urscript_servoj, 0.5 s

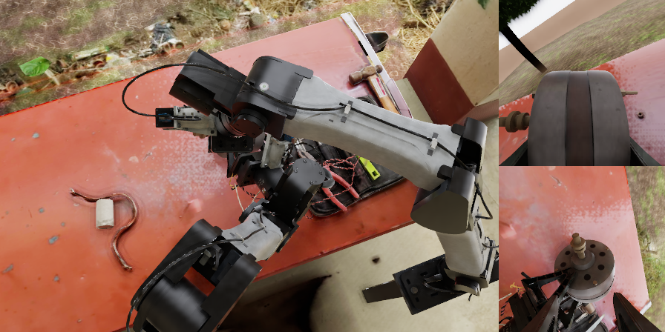R joints 46 123 124 -69 14 -29, 370 22 186, 43 10 -90, 87 -31 38, 55. L joints -59 127 65 35 -65 3, 375 -21 80, 97 14 -19, 4 -89 -46, 74. Camera 48 89 826, 34 -12 -93, -34 -94 0
servoj([0.8100, 2.1420, 2.1598, -1.2023, 0.2413, -0.5134]) # right
rq_move(103) # right
servoj([-1.0306, 2.2084, 1.1326, 0.6133, -1.1304, 0.0591]) # left
rq_move(50) # left

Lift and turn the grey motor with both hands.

servoj([0.6154, 1.7257, 1.8613, -1.1492, -0.2765, -0.4086]) # right
rq_move(102) # right
servoj([-0.9951, 2.1540, 1.0116, 0.7317, -1.0614, -0.1353]) # left
rq_move(162) # left
